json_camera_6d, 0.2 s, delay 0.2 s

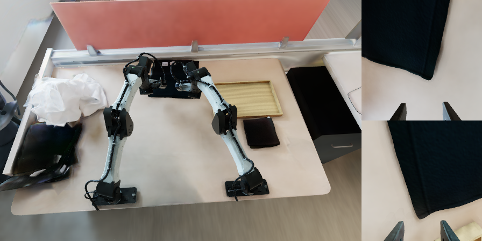R 84 -153 1110, 2 22 98, 22 -95 21, 39. L -185 -175 1075, 2 15 99, 11 98 -15, 39. Camera 956, 0 -47 -88
{"right": {"position": [0.084, -0.153, 1.110], "rotation": [-0.975, -0.210, 0.072, 0.221, -0.953, 0.209], "gripper": 0.039}, "left": {"position": [-0.185, -0.175, 1.075], "rotation": [0.993, -0.116, -0.005, 0.114, 0.981, -0.155], "gripper": 0.039}}

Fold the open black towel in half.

{"right": {"position": [0.082, -0.148, 1.123], "rotation": [-0.988, -0.146, 0.058, 0.155, -0.963, 0.221], "gripper": 0.039}, "left": {"position": [-0.180, -0.171, 1.114], "rotation": [1.000, -0.002, -0.027, -0.003, 0.986, -0.164], "gripper": 0.039}}
